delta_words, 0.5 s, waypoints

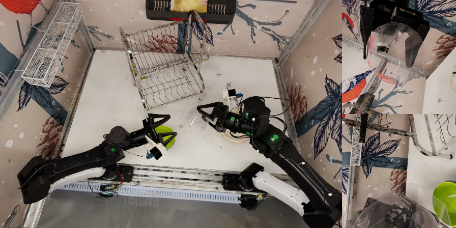R 126 650 348, -84 30 45, 35 93 5, 73. L 8 690 314, 94 -19 30, 28 91 -30, 90. Camera 951, 1 88 47, 100 -1 0

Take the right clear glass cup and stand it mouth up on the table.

R left 3 down 11 near 16 tipnear 10 ccw 2 tipleft 2 close 41 L right 8 up 3 near 8 tipaway 8 ccw 4 tipleft 1 open 1
